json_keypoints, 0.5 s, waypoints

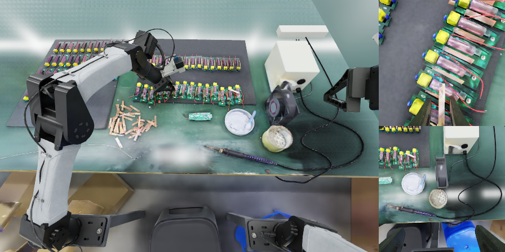R 272 -359 304, 45 0 -89, -2 -100 -1, 92. L 519 47 32, 17 -52 -84, -95 -33 1, 24. Camera 81 -45 566, 43 2 -90, 2 -100 -1
{"right": {"points": [218.1, -358.5, 411.0, 273.1, -302.5, 304.4, 271.3, -414.7, 303.5]}, "left": {"points": [498.2, 109.1, 132.7, 497.6, 39.4, 32.6, 539.6, 53.8, 32.1]}}

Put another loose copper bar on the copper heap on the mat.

{"right": {"points": [218.2, -358.6, 411.1, 273.3, -302.5, 304.4, 271.5, -414.7, 303.6]}, "left": {"points": [495.9, 109.7, 133.8, 505.3, 43.0, 33.9, 527.2, 50.5, 33.6]}}
